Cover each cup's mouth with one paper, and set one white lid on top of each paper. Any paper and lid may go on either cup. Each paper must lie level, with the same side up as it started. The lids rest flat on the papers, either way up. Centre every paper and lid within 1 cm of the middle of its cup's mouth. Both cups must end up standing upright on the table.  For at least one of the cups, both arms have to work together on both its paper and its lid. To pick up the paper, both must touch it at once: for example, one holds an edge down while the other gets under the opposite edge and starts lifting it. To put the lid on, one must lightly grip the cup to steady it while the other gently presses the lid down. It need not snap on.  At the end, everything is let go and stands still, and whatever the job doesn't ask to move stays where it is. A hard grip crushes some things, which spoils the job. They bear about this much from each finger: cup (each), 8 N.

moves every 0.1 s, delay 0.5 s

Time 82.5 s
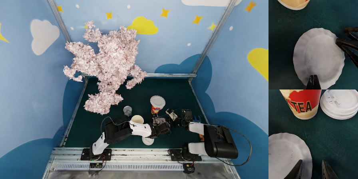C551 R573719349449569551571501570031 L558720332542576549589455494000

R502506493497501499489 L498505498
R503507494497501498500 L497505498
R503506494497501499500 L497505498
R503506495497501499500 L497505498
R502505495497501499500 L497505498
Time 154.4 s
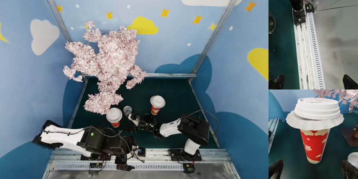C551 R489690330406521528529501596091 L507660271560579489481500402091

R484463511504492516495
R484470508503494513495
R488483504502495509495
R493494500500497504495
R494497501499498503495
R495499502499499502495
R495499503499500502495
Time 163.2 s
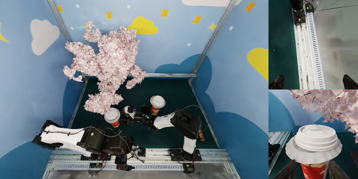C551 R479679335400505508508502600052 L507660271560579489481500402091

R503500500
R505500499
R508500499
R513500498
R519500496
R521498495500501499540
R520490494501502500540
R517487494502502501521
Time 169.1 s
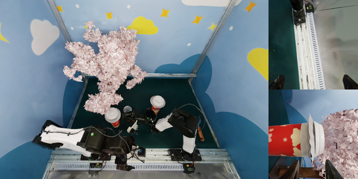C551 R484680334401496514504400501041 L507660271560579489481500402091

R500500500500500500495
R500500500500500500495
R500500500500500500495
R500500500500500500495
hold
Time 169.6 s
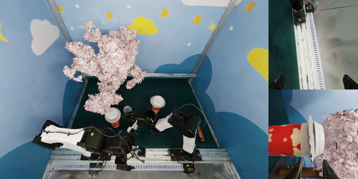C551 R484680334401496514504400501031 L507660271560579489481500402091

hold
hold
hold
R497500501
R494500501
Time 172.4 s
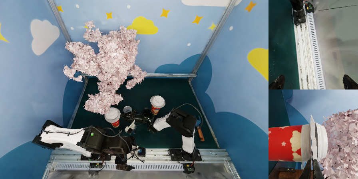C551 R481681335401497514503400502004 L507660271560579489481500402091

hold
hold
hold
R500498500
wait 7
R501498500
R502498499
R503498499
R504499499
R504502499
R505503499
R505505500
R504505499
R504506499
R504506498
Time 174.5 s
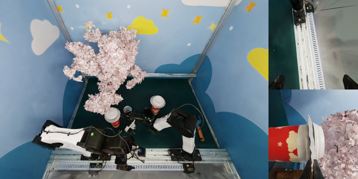C551 R481679335401496514504400501004 L507660271560579489481500402091

R504506499
R503505498
R502503499
hold
hold
hold
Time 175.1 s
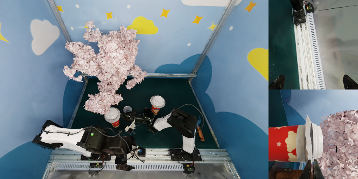C551 R481679334401496514504400500004 L507660271560579489481500402091

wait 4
R501499501500500501509
R500499500500500501509
R500500500500500501505
hold
hold
R500503500
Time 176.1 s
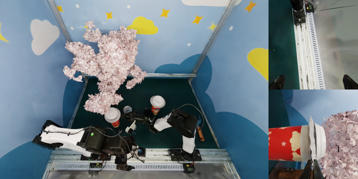C551 R482680334401497514503400501006 L507660271560579489481500402091

R497503500
R495503500
R493503500
R491503500
R492503502
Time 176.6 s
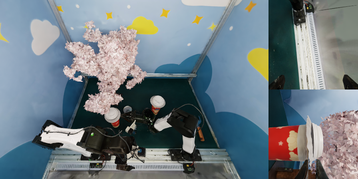C551 R482679334401495514505400500012 L507660271560579489481500402091

R493503502
R494505501
R494505501
R494505501498500498495
R495505501498500498495
R496504500499500498495
R498504500499500499495
R499503500
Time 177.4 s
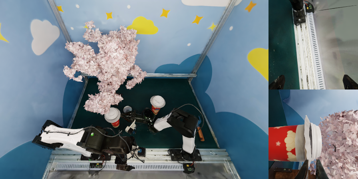C551 R481678334401494514506400500012 L507660271560579489481500402091

hold
hold
hold
R500500500500500500509
hold
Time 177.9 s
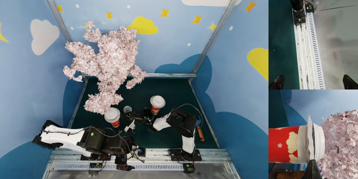C551 R480679335401496514504400501000 L507660271560579489481500402091

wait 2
R501500500
R502500500
R504500500
R505501499
R506501499
R507501499
R507501499
R507500499
R506500498
R506499498
R505499498
R505498498
R504497499
R503495499
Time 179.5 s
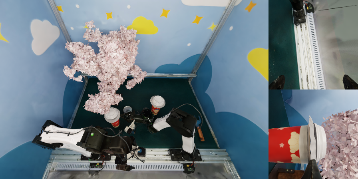C551 R480680334401496514504400502000 L507660271560579489481500402091

R502493500
R502493501
R502493501
R501495500
R500498500
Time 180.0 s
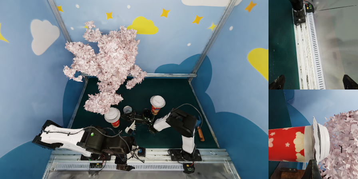C551 R481682334401498514502400503000 L507660271560579489481500402091

hold
hold
hold
hold
hold
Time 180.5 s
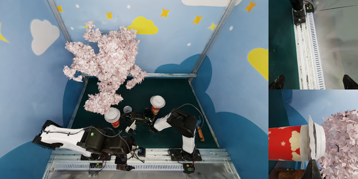C551 R482680334401496514504400501000 L507660271560579489481500402091

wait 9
R514503496499504494530
R528505492498507488530
R532505490498508487516
R520501496478506495540
R507507502456505502540
R502515503436504506540
R502513503427505509523
R501510502423505512514
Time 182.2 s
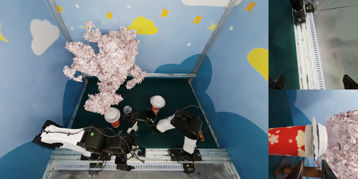C551 R485681332401501515500400504029 L507660271560579489481500402091

R501508502420505513500
R501507501419505514500
R501507501419505514500
R495515501440506507500
R491521501461507501500
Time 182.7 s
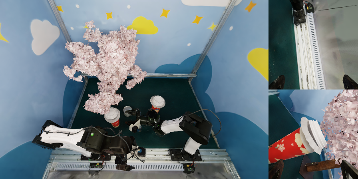C551 R490678331402506519506417555090 L507660271560579489481500402091

R488525501479507495500
R489521501489505495500
R490516503494505495500
R491514504497505495500
R490513503498505495500
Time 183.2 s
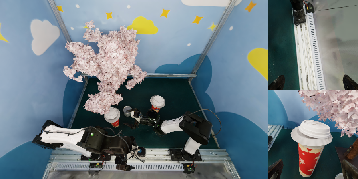C551 R490679333402507520519489597091 L507660271560579489481500402091

R490513502499504495500
R491513502499504495500
R491512502499503496500
R491512502499503496500
R492510502500502496500
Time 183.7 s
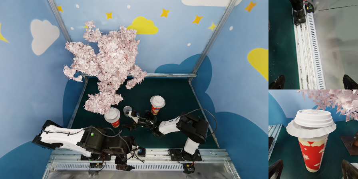C551 R487685333404514524524502597091 L507660271560579489481500402091

R494507501500502497500
R495505501
R496504500
R496503500
R496503500
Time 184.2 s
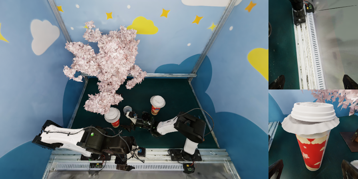C551 R485689333405519527528503596091 L507660271560579489481500402091

R496503500
R498502500
hold
hold
hold
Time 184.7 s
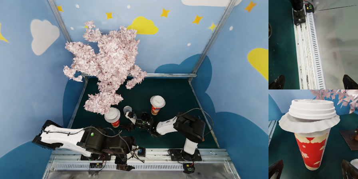C551 R484690333406520528529502596091 L507660271560579489481500402091

hold
R487499504502500503500
R475499507502500506500
R477498507502500506500
R479494506502500507500
R481489507503500508500
R480488507503500508500
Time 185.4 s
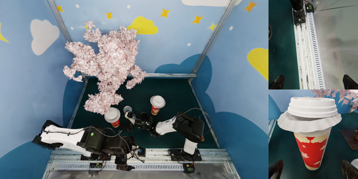C551 R483691333406521528529502596091 L507660271560579489481500402091

R482492506502500507500
R486494504501501506500
R488494504501501506500
R490494503501501506500
R493494503500500505500
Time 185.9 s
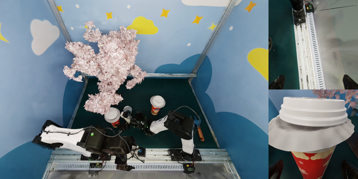C551 R474692336405517528529501596091 L507660271560579489481500402091

R493494503500500505500
R493494503500500505500
R492495503500500505500
R494496502500500504500
R497496501500500503500
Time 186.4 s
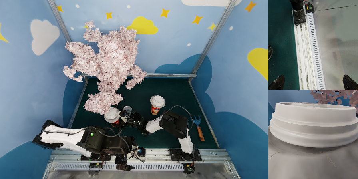C551 R468692337405512528529500596091 L507660271560579489481500402091

R499496500
R500496500
R500496500
R500496500499500503495
R500497500499500502495
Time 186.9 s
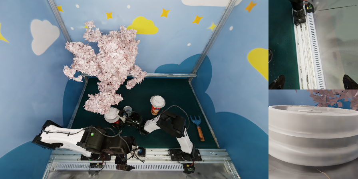C551 R466691339405509528529500596091 L507660271560579489481500402091

R500499500499500501495
R500500500500500501495
R500501500500500500495
R500501500500500500495
R500501500500500500495
hold
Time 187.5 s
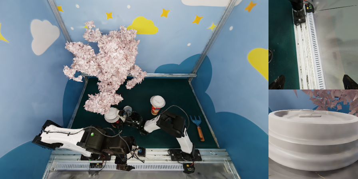C551 R465690339404507528529501596086 L507660271560579489481500402091

hold
hold
hold
hold
hold
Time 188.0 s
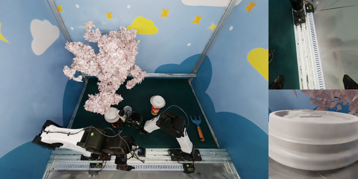C551 R465690339404507529529501596080 L507660271560579489481500402091

hold
R500498500
R500496500
R502494500
R503493499
R508492498
R514491496500498499500
R524490493500495499500
R532489490500492500500
R539487489500489500500
R544486488501487501500
R533485489501489502500
R533485487502487503500
R535484484502485503500
R535485485503487503500
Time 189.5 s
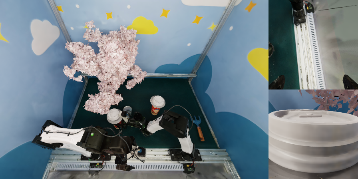C551 R470690336404508526526502597080 L507660271560579489481500402091

R538485485503486503500 L501499511500496499500
R539486483504485504500 L503498522500492498500
R535489484504487503500 L503498523500491498500
R531490485504488503500 L503497529501489497500
R527490484504487503500 L504497534501488496500
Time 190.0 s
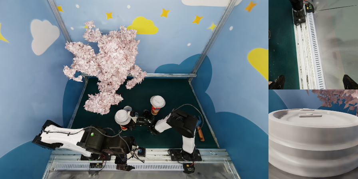C551 R486690334401510513514505599080 L507660271560579489481500402091

R527492486504488503500 L504497540502486496500
R526494488504490503500 L503498542502486496500
R522494487504491502500 L503499541502487496500
R519495488504492502500 L503499540501487496500
R515495490504494502500 L502500540501488496500
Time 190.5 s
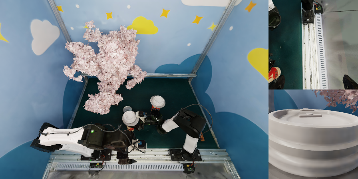C551 R498689331400509501502506600080 L508660279562578496493500400091

R512496492503495502500 L502501540501488496500
R510497493503496502500 L503503541501488497500
R509499495503497501500 L502506540501488497500
R508501496502498501500 L502508538501489497500
R506503496 L501509533501491497500
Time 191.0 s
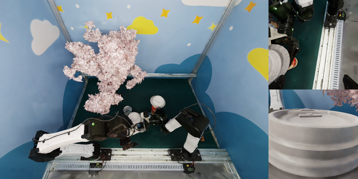C551 R505690329401508493494506600080 L508659296564576511515502401091

R506504496 L502507528501493497500
R506505497 L504504519501496498500
R506504497 L503504516501497498500
R506504497 L503505513500497498500
R506504497 L501507513500497499500
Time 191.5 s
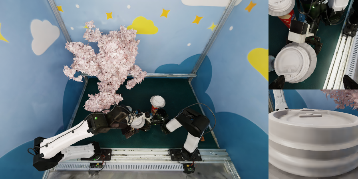C551 R507689327401506490490504599080 L507660313563574525535501406091

R506505497 L501507512
R504504498 L501507511500498499500
R502503499 L501507510
R501502499 L501507509500498499500
R501502499 L501505509
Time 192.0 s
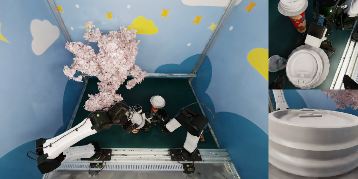C551 R507689327401505490490503599080 L507662321562572531544501410091

R501501499 L502504507
R502501499 L502504504
R502501499 L502504502
R501501500 L502503502
L502503502
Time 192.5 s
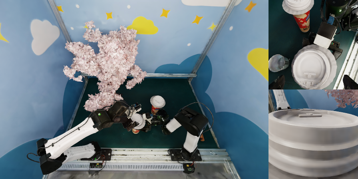C551 R508690327401505489490503599080 L506664325561572533547500412091

L502503502
L501503502
L500502501
hold
hold
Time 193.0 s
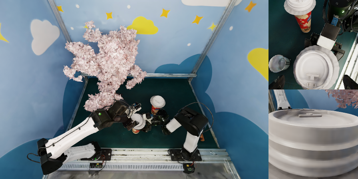C551 R508690326401505489489502599080 L506664326561572533548500412091

hold
R500498500500500498500
R500496500500500497500
R500496500500500495500
R500497501500500494500
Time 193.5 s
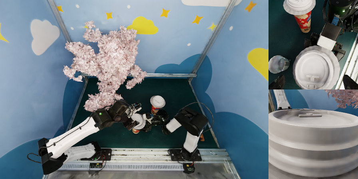C551 R508690327401505489489502599080 L507665326561572533547500412091

R499496502501500496500
R498496503
R498497503
R498499503
R498500504
R498501504
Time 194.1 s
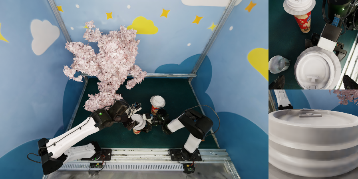C551 R509690326401510488489504599080 L507665326561572533547500412091

R498501504
R498501504
R498501504
R498501504
R498501504
R498501503
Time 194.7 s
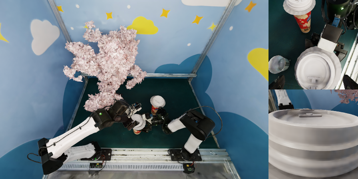C551 R509690325401511488488504599080 L507665326561572533547500412091

R499500502
R499500502
hold
L503508502498497497500
L505514503497494494500
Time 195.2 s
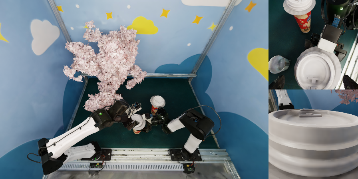C551 R509690326401511487487503599080 L507665326561572533547500412091

L507516504496493492500
L509510506497492491500
L511502507499493490500
L509500506500495492500
L507500504501497494500
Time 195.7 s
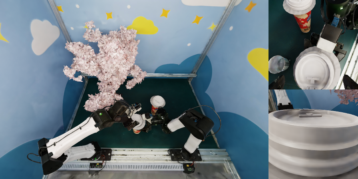C551 R508690326401511488488502599080 L507667326561572533548499412091

L505501503501498495500
L505500502501499496500
L504500502501499497500
L504500502
L504499501
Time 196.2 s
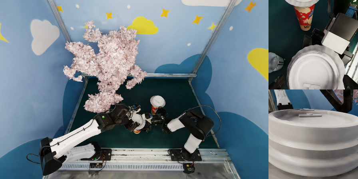C551 R508690326401511488488503599080 L508674327563570534554493416091

L503498501
L503498500
L503498501
L503498500
L502498501
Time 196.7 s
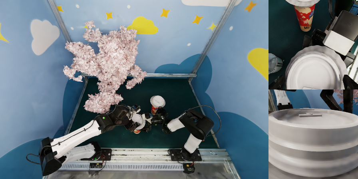C551 R508690326401511488488503599080 L508675328564569535554492416091

L502498501500499499495
L501499501500499499495
L501500500500499500495
L501500500500500500495
L500500499500500500495
L500501500500500500495
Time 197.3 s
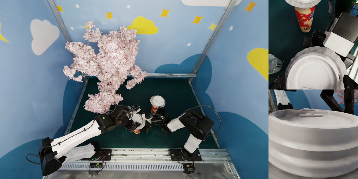C551 R508690326401511488488503599080 L508675328564568535554492416090

L500501499500500501495
L499502499500500501495
L499502499499500501495
L499502499499501501495
L499502499499501501495
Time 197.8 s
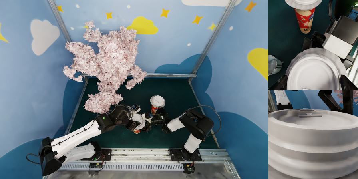C551 R508690326401511488488503599080 L509675328565567536555491417081

L498502499499500501495
L498502499499500501495
L498502499499500501495
L498502499499500501495
L499502499499500501509
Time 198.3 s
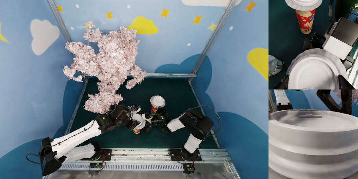C551 R508690326401511488489503599080 L509674328565567537555492417074

L499502499
L499502499
L499502499
L499502499
L499502499
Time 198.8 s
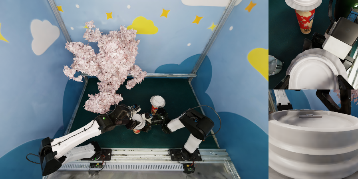C551 R508690326401511488489503599080 L509674328565567536555491417072

L499502499
L500502499
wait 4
L500499499501500503500
L500496499502500505500
L501495500503500507500
L502495500505500508500
L504495500505500507500
L505495501505500505500
L507496501504500503500
L508496501503500501500
L508496501
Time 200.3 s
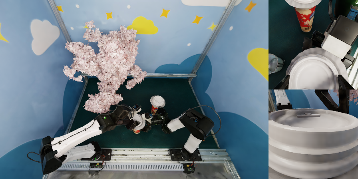C551 R508690326401511488489503599080 L509674328562570536555494417072

L507497502
L506497502
L505497502
L505496502
L505496501
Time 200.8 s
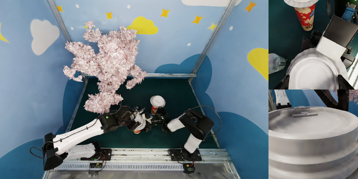C551 R508690326401511488489503599080 L510674327558572538555500417072

L505496502
L505496502
L504496502
L504497502
L503497501
L502497501
L501497501
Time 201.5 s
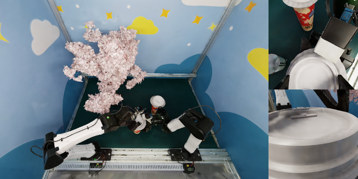C551 R508690326401511488489503599080 L511674327557573538555501417072

L501497502
L501497502
L501497502
L501497502
L501497501
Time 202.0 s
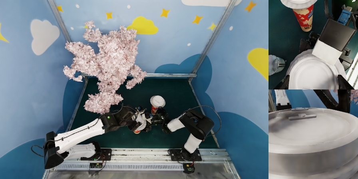C551 R508690326401511488489503599080 L512674327558572538555501416072

L501497501
L500498501
L500498501
L500498501
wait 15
L500502500
L500503500
L500504501
L499506501
L499507501
L499508500
L498508501
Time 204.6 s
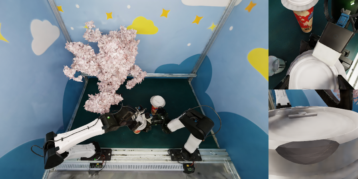C551 R508690326401511488489503599080 L512673327558571539555500416072

L498507501
L498507500
L498507500
L498507499
L498507499
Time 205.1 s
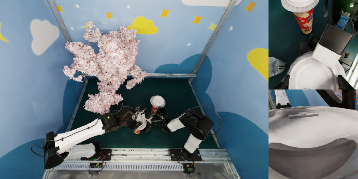C551 R508690326401511488489503599080 L513673327559571539555500416072

L498506499
L498505499
L498505499
L498505499
L498504499
